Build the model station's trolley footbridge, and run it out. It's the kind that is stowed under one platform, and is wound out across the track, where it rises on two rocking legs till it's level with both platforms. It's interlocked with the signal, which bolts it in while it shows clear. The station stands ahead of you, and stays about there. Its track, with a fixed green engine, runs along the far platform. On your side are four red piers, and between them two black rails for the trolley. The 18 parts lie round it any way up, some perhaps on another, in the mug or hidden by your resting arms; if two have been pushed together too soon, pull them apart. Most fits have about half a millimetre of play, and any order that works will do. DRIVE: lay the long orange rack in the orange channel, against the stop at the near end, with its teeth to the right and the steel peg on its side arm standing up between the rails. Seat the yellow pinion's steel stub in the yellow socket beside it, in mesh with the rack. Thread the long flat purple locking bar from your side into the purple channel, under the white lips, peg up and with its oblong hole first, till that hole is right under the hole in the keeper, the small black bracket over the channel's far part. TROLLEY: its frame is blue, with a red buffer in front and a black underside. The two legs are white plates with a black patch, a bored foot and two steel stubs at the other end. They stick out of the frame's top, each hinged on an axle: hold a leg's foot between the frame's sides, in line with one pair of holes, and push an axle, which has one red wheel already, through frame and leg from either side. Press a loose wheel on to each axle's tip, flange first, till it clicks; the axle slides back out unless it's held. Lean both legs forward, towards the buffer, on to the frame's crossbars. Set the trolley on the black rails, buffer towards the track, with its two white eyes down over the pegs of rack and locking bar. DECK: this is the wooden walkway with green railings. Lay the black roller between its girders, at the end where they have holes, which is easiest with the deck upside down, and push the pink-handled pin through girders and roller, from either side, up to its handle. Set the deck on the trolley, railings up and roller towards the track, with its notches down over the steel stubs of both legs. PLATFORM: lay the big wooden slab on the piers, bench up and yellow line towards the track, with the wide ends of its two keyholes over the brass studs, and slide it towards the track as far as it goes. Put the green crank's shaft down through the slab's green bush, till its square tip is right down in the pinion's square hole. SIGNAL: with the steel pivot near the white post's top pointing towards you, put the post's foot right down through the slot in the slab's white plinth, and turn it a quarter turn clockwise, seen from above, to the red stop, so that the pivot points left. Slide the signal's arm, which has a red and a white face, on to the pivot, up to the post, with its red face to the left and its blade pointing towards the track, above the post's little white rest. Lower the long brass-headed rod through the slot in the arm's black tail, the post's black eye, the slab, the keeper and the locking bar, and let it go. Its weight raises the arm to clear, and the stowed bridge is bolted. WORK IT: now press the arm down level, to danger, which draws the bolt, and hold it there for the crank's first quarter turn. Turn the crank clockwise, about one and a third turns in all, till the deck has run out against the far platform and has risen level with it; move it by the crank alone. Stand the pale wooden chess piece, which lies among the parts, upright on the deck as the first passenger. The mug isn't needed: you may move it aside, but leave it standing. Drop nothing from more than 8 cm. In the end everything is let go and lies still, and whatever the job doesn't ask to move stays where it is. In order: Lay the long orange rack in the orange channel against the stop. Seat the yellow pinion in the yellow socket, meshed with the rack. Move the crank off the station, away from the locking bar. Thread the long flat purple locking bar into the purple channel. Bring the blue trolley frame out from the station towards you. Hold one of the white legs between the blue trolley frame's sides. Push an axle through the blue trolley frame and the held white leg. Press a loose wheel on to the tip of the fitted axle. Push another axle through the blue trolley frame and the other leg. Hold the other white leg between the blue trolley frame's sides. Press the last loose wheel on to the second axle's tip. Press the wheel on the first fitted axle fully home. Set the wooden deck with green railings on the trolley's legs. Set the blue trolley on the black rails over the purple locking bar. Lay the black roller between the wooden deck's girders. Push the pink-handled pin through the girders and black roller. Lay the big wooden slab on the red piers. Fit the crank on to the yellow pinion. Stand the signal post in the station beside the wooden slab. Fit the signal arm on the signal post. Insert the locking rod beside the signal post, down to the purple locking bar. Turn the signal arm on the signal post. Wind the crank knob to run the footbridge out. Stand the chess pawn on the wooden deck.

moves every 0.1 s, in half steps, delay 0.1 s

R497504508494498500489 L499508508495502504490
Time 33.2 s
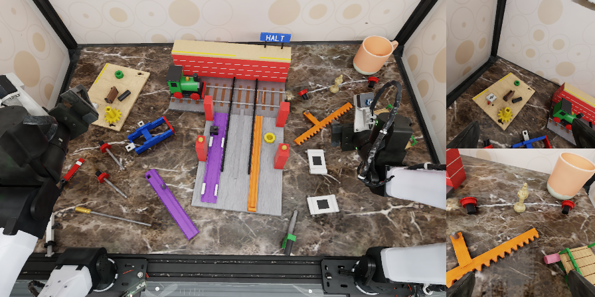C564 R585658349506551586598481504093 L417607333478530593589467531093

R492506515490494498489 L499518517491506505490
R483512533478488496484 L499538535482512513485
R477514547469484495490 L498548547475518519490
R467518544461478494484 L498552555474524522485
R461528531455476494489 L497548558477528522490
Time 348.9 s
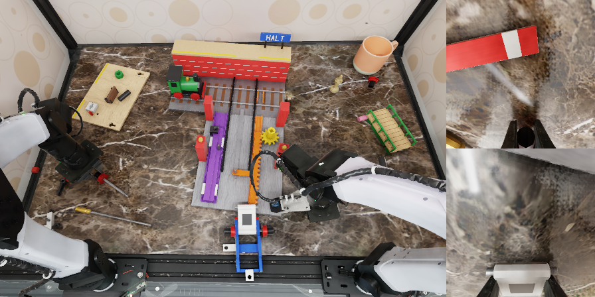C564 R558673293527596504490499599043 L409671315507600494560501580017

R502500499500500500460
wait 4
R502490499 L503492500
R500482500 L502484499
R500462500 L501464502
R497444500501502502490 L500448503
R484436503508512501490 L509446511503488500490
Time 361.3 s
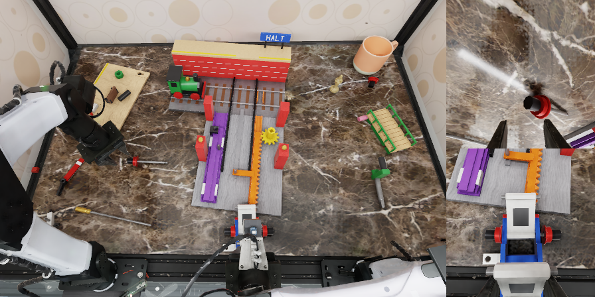C564 R511655265500580560600499501043 L427662324520598495579487560036

L501494504515558490500
L502494506515558490500
L501492507516558488500
L498492507513542491500
L501492507509528492500
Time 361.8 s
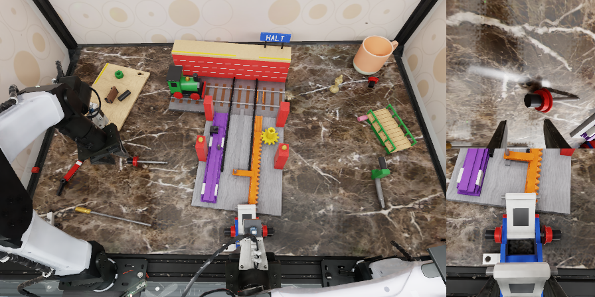C564 R511655265500580560600499501043 L427662324523597495593479531036

L502492506506516495500
L504492507505508496500
L501494507505504496500
L502494509505504496500
L502494509505502496500
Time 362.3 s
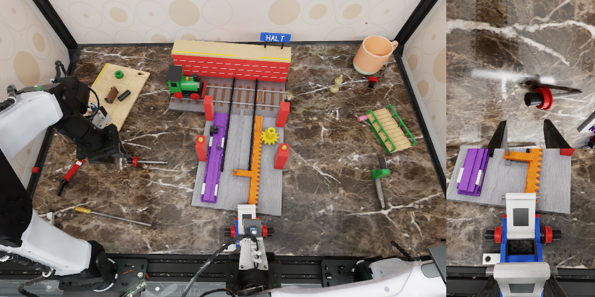C564 R511655265500580560600499501043 L427662323524597494594478525036

L502494509
L502494509
L501494507
L501494507
L501494507
L501494507
L501494507
L501494507
L501494507
L501494507
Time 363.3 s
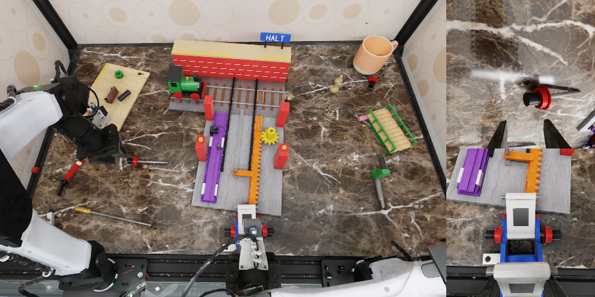C564 R511655265500580560600499501043 L427661324525597495594477525036

L500496506
L498498504
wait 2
L498498501506516498500
L498498501509532495500
L498498501512544492500
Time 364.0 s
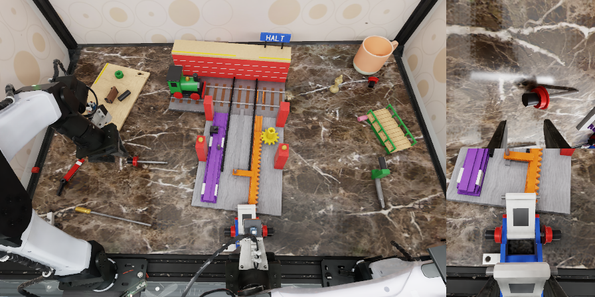C564 R511655265500580560600499501043 L427661324526596496595475519036

L498498501513550491500
L499500498513552491500
L502500496515554490500
L502500496515554490500
L503498497515556490500
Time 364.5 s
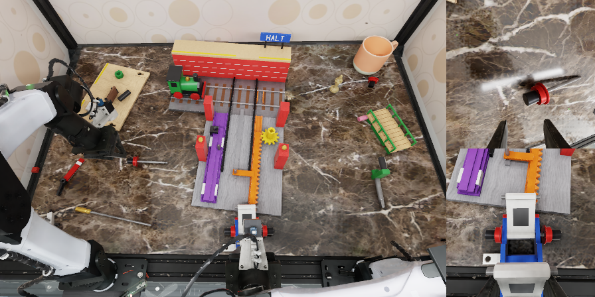C564 R511655265500580560600499501043 L426660325530595496595470488036

L503500497518556490500
L503498497518556490500
L503498495518554490500
L503500495516554488500
L505500496518554487500
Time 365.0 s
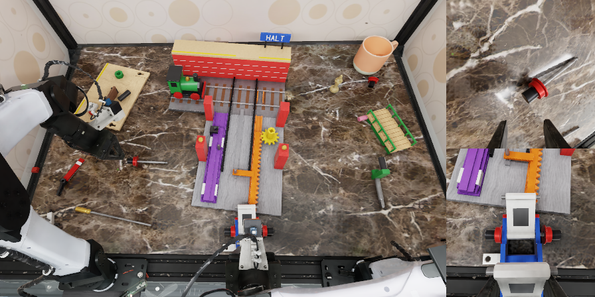C564 R511655265500580560600499501043 L425660325533594497584469456036

L503500497519554489500
L505498496521554487500
L506496498521554487500
L506496498521554487500
L506496498521554487500
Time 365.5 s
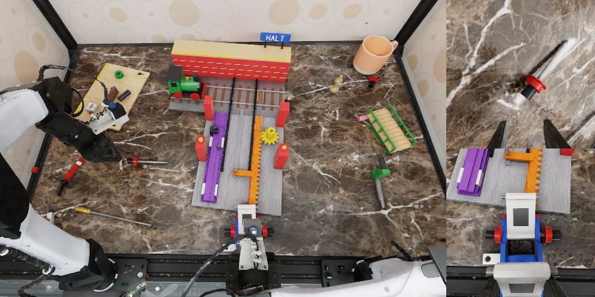C564 R511655265500580560600499501043 L424660326537593497564472428036

L506496495521554487500
L506498495521554487500
L506498495522552486500
L506496495522552486500
L507496496524552487500
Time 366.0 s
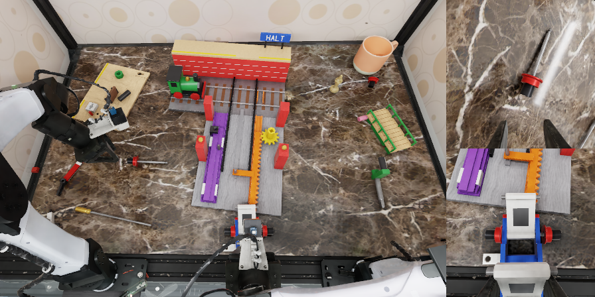C564 R511655265500580560600499501043 L423660326541591498537481409036

L509496495524552487500
L509496495524552487500
L508496493522550486500
L508496493518542487500
L509496492514534488500
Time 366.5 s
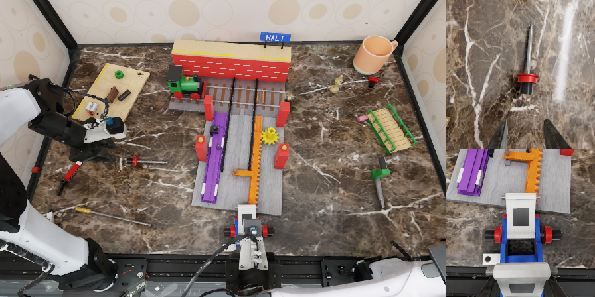C564 R511655265500580560600499501043 L423659327544590499508495400036

L512496492508522491500
L512498492503512492500
L511498491499506493500
L511498491498502494500
L509498492496500493500
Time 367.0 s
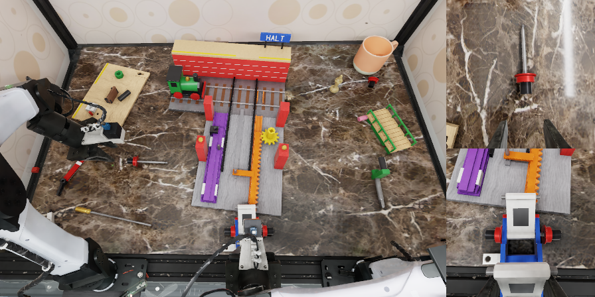C564 R511655265500580560600499501043 L423659327545589499498500400036

L509498492496500493500
L509498492496500493500
L511498491496500493500
L511500491495500494500
L511500491495500494500
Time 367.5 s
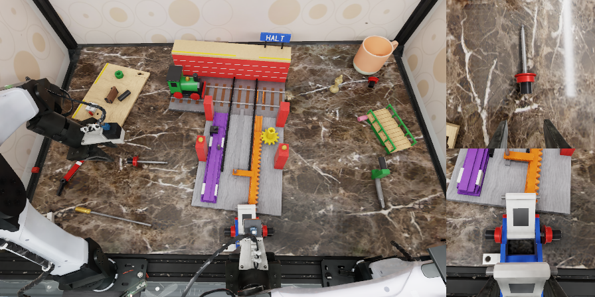C564 R511655265500580560600499501043 L423659327546589500498501400036

L511500491495498494500
L511500491495498494500
L511500491495498494500
L511500491495498494500
L511500491495498494500
L509500492495500494500
L506500492496500495500
L505502493
L503500495
L503500495
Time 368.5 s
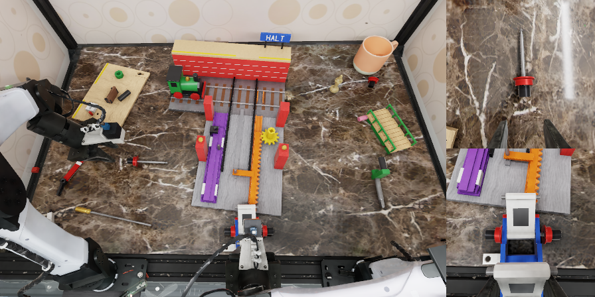C564 R511655265500580560600499501043 L424659326548588499498500400036

L502500496
L502502496
L502502496
L502500496
L502502496
L505506496
L507510496
L516520497497496500500
L521530497
L523538502501494502500
L524536506
L521530509
L516524512
